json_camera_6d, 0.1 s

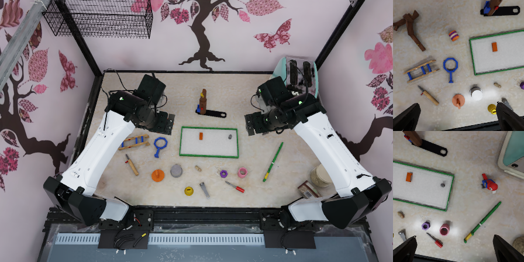R 224 -19 780, -7 15 99, 98 -17 10, 93. L -138 -23 778, 7 14 99, 98 19 -9, 93. Camera 918, 0 -49 -87
{"right": {"position": [0.224, -0.019, 0.780], "rotation": [-0.184, -0.974, 0.131, 0.980, -0.172, 0.098], "gripper": 0.093}, "left": {"position": [-0.138, -0.023, 0.778], "rotation": [0.200, -0.972, 0.124, 0.978, 0.189, -0.094], "gripper": 0.093}}

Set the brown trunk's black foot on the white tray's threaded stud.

{"right": {"position": [0.225, -0.016, 0.785], "rotation": [-0.238, -0.965, 0.107, 0.962, -0.219, 0.166], "gripper": 0.093}, "left": {"position": [-0.122, -0.037, 0.796], "rotation": [0.197, -0.977, 0.077, 0.978, 0.190, -0.091], "gripper": 0.058}}
